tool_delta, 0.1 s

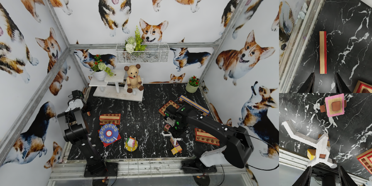R 240 769 307, 7 100 -6, 82 -3 57, 47. L -426 811 523, -15 92 37, 92 -1 40, 34. Camera 884, 0 76 65, 100 0 0

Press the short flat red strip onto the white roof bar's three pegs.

R499499499502500499501 L496498511501497499499
